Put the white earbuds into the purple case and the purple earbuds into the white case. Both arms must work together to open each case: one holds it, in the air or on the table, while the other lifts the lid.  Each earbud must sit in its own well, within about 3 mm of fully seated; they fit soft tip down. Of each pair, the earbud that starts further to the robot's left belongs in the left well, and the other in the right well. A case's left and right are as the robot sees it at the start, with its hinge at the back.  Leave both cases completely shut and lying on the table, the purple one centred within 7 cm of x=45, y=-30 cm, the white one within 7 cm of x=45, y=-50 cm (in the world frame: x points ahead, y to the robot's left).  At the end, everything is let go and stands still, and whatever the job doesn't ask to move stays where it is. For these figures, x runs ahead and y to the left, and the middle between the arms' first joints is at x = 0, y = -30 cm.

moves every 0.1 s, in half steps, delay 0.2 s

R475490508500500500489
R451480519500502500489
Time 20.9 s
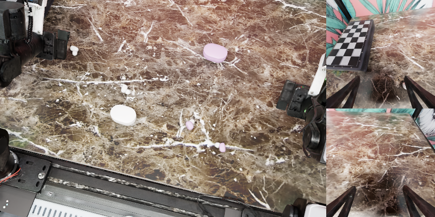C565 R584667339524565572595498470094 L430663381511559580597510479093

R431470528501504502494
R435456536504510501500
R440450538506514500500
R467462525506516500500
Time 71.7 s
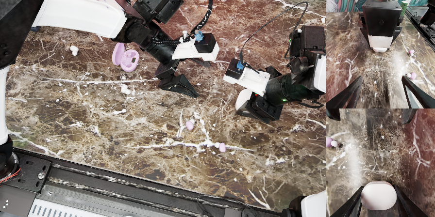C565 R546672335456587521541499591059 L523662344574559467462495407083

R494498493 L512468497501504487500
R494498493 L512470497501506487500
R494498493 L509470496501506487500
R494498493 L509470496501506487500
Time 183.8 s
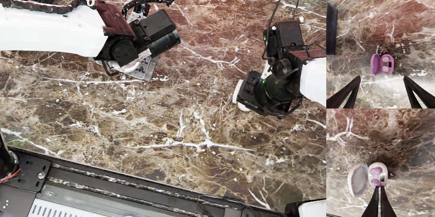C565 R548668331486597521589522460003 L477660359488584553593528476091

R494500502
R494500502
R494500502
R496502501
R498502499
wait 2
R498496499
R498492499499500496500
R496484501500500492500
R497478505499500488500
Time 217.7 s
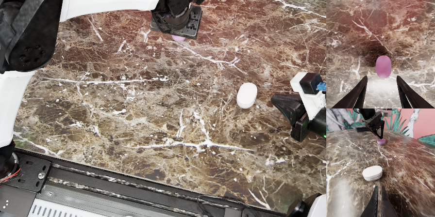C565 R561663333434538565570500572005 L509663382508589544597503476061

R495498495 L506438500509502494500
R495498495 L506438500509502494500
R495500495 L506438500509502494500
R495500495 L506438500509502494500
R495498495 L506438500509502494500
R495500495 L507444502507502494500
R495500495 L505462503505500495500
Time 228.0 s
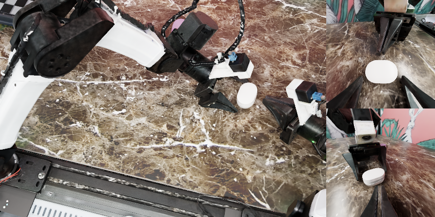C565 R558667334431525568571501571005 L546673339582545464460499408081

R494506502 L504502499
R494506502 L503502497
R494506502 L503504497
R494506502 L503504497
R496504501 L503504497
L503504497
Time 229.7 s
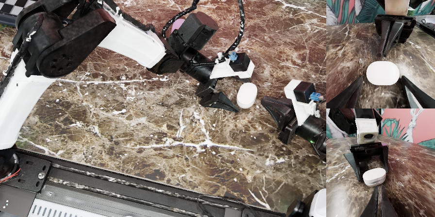C565 R557668334430525567570501572005 L547673340582544464460499408081

hold
hold
hold
L501502498
L499502498
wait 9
L500502500499500502495
L499502498499500502495
L499502498499500502494
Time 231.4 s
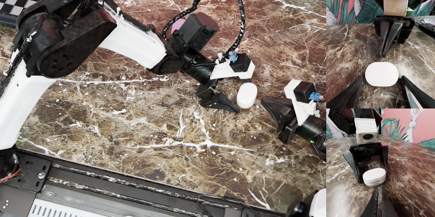C565 R557668334430525567570501572005 L547673339582544463460499409080

L500500500498500501494
L500502500498500501494
L500502500500500500494
L500502500500500500494
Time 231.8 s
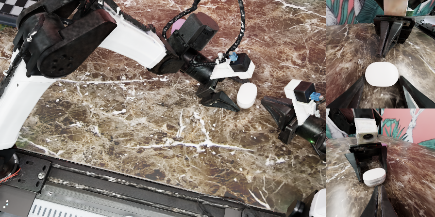C565 R557668334430525567570501572005 L547673339582544463460499409072

L498502501501500502494
L499502498501500502494
L499502498501500502494
L498502501501500502494
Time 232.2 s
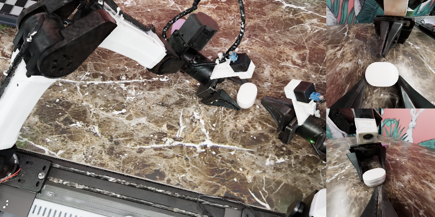C565 R557668334430525567570501572005 L547673339582544463460499409064

L498502501501500502494
L498502499500500500494
L498502499500500500494
L498502501501500502495
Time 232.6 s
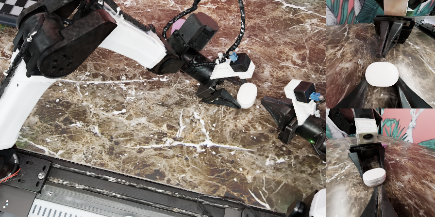C565 R557668334430525567570501572005 L547673339582544463460499409057

L498502501500500500495
R492502502500496500500 L499502498500500500507
R485504504500494500500 L498502501
R481504505500492500500
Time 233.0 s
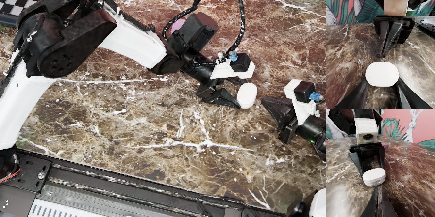C565 R557668334430525567570501572005 L547673339582544463460499409057

R485502506500492500500
R489500507500494500500
R488500509500494500500
R485504504498494501500
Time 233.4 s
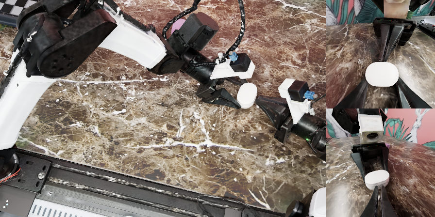C565 R554668336427524564566500575005 L547673339582544463460499409057

R488504501
R489504499
R489504497 L501502496
R489504497 L501502496
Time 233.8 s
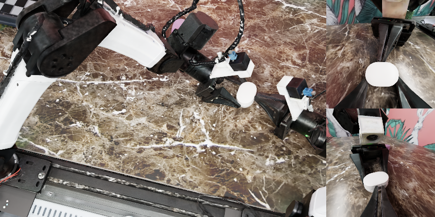C565 R553668337426524563565498576005 L547673340582543463460498408057

R491504496 L501500496
R491504496 L501502496
R491504496 L501502496
R491504496497496503500 L501502496
R487500497498496501500 L501500496
R485496500502494499500 L501502496
R485488498505494497500 L501502496
R485482500511494495500 L501500496
R484476500515494494500 L500500494
R483472498516494492500 L500502494
R483472496516494492500 L502502493
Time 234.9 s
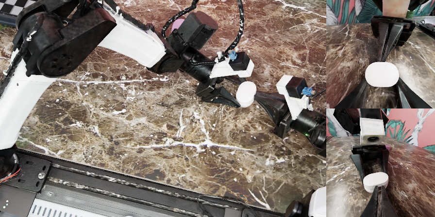C565 R553666337426523563564494577005 L547673340582543464460498408057

R486472495515496494500 L500502494
R493474498515498494500
R493474498515498494500
R493472498513498495500 L497502505
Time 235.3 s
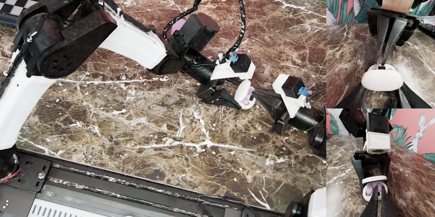C565 R551663338425521563561486578005 L547673338582543463459499409057

R493474498513498495500 L497502505
R493476496511498495500 L497502505
R493480496511498495500 L497502503
R494482493509498496500 L499500502
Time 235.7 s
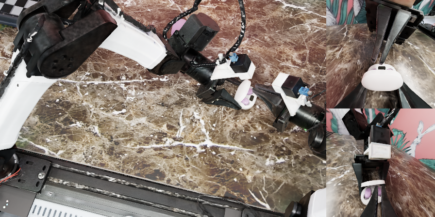C565 R550660338425520563560479578005 L547673338582543463459499409057

R495484495509498496500 L499500502
R495484495510498497500 L497500505
R494486493508498498500 L499502502
R494488493508500498500 L499502502
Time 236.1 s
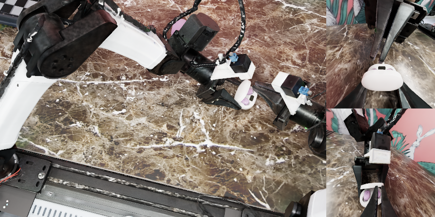C565 R550658339425519563559476577005 L547673338582543463459499409057

R494492491 L499502502
R505494488494504500500 L499500502
R515496486483508498500 L499500502
R526498481474512503500 L499502502
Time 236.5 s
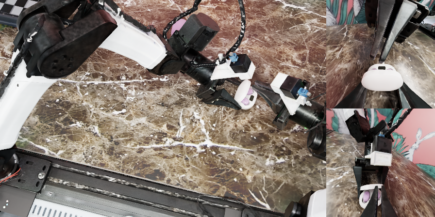C565 R550658338425518563558474577005 L547673338582543463459499409057

R534504481469516506500 L499500502
R534516479463516510500 L499500502
R522518480469512508500 L499502502
R518512483475510507500 L499500502
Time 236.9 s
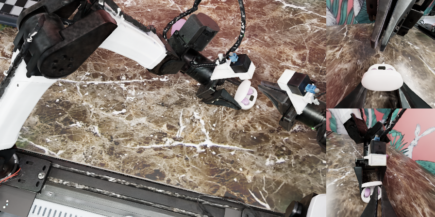C565 R553656337428523565562482576005 L547673338582543463459499409057

R517508485479510507500 L499500502
R521504486482510509500 L499502502
R520502489486510508500 L499502502
R518500489489508507500 L499500502
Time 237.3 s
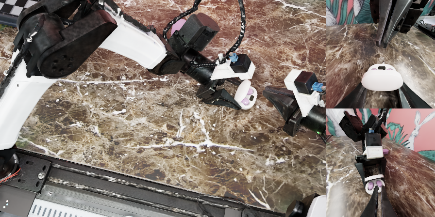C565 R556658334429527565566494575005 L547673338582543463459499409057

R516498490492508508500 L499500502
R513494493495506505500 L499500502
R507492496 L499500502
R503492497 L499500502
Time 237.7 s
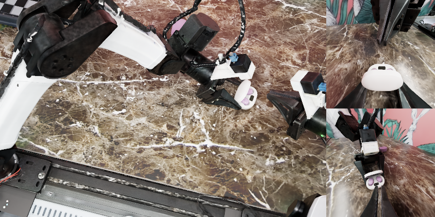C565 R558659333431529566569500572005 L547673338582543463459499409057

R503490497 L499500502
R504490499
R504490499
R504490499
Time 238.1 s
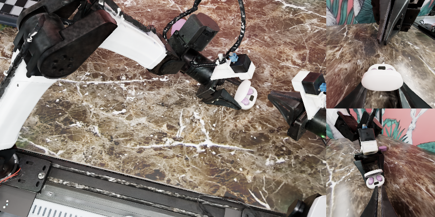C565 R558659333431529566569501572005 L547673338582543463459499409057

R504490499
R504490499
R504490499
R504490499
R504490499
R502492499
R500496500
hold
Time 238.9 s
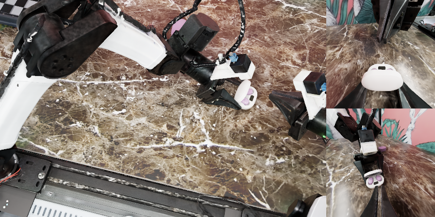C565 R559658333431529567570500572005 L547673338582543463459499409057

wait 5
R493502498498498499500
R485508498495500495500
R474516494489500490500
R469524494486502487500
R477528491485504489500
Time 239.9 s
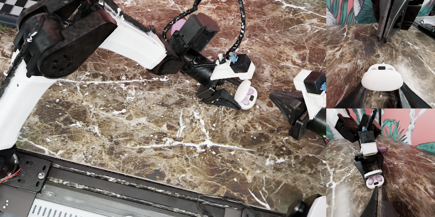C565 R557657333431529566569500572005 L547673338582543463459499409057

R483534492482508488500
R486534495484508486500
R482534494484508486500
R488530495486508487500
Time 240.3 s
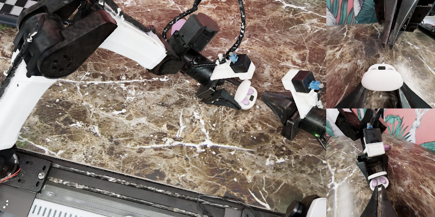C565 R553659332431535564568500573005 L547673338582543463459499409057

R493530498487508489500
R496530499486508487500
R494530500489508488500
R496528499489508488500
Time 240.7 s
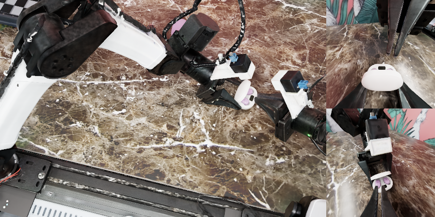C565 R551661332433540562568501573005 L547673338582543463459499409057

R498526501489508488500
R500522500491508490500
R502518499494508491500
R504516499496506493500
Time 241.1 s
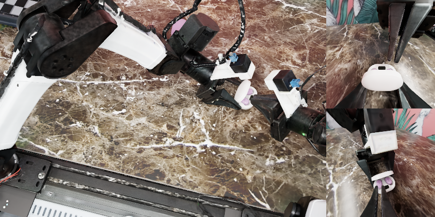C565 R549663332434544561569502573005 L547673338582543463459499409057

R504514499496506493500
R503514497497504495500
R503514497497504495500
R503514497497504495500
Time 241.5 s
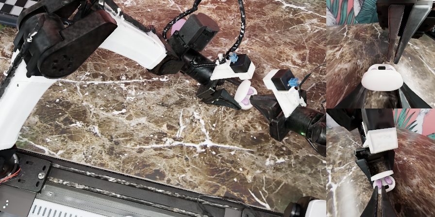C565 R549663332435545561569502572005 L547673338582543463459499409057

R503514497497504495500
R503514497497504495500
R503514497497504495500
R503514497497504495500
R501512498497504495500
R501510498
R499506498
hold
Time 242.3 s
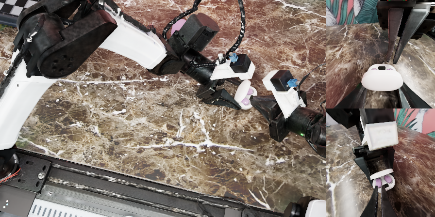C565 R550665332437547562570501571005 L547673338582543463459499409057

hold
hold
hold
R501490504506502498500
R503480505510502497500
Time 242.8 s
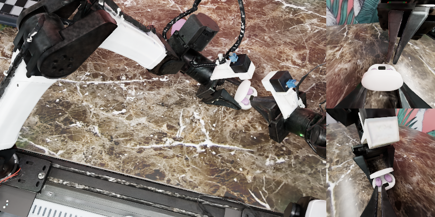C565 R550665332438548562571501571005 L547673338582543463459499409057

R505466513517500494500
R505456517519498493500
R498458523517496494500
R491460529515492494500
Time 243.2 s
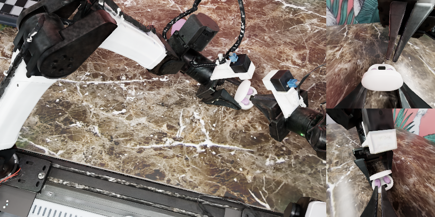C565 R550662333439545565571495570005 L547673338582543463459499409057

R483468531512488497500
R486474533508490498500
R487484528504490499500
R491488521502494499500
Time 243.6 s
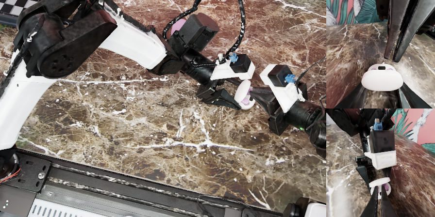C565 R547658336436543564567490574005 L547673338582543463459499409057

R493492520502494499500
R490494519500494500500
R490496519500494500500
R492496519500494500500
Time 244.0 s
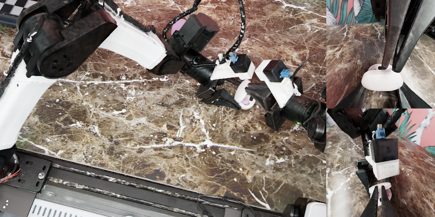C565 R545658337434544561564491576005 L547673338582543463459499409057

R496498517
R500496516
R502494514
R504490515
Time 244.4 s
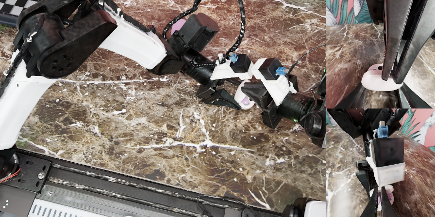C565 R544659337432544559562493578005 L547673338582543463459499409057

R504490515
R504490515
R504490515
R504490515
R504490515
R503492512
R500496506
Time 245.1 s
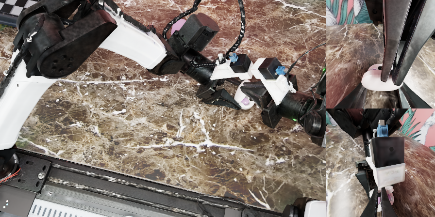C565 R544658338432544559562492578005 L547673338582543463459499409057

hold
hold
hold
hold
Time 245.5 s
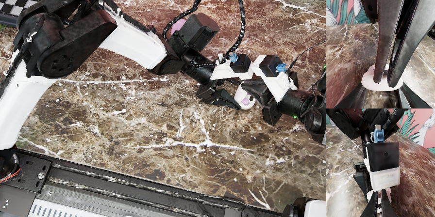C565 R544658339432544559562491578005 L547673338582543463459499409057

R501504502496500501500
R502508501
R506510498494502502500
R507510496494504502500
R513508493494506502500
